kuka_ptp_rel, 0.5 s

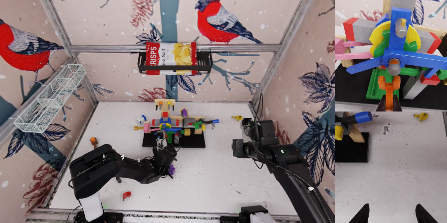R joints 7 54 59 -58 5 6, 248 -287 213, 60 0 -80, 0 -100 -1, 57. L joints -56 104 43 36 -51 -31, 342 33 106, 96 -4 -28, 1 -98 19, 7. Camera -120 -6 802, 70 4 -72, 3 -100 -2

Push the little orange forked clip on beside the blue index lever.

R: GRIP(58.3)
L: PTP_REL {A1 0.22, A2 0.17, A3 0.26, A4 0.01, A5 0.21, A6 0.15}
L: GRIP(0.0)
